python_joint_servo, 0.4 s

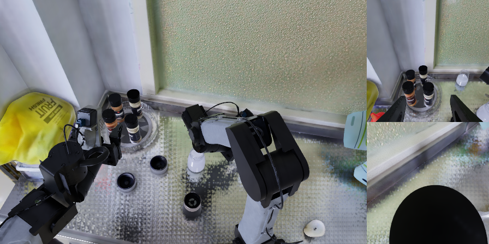R joints 18 98 50 -35 54 78, 313 -271 74, 32 -75 -58, -91 -42 5, 37. L joints -36 40 26 5 -20 -3, 275 97 256, 95 -28 -16, -28 -96 -1, 59. Camera -139 -46 805, 60 -6 -80, -10 -100 0
right.servo_j([0.320, 1.717, 0.873, -0.615, 0.946, 1.367])
right.gripper.move(0.037)
left.servo_j([-0.635, 0.706, 0.455, 0.079, -0.345, -0.054])
left.gripper.move(0.059)

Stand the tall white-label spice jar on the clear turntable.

right.servo_j([0.320, 1.682, 0.896, -0.623, 0.941, 1.368])
right.gripper.move(0.000)
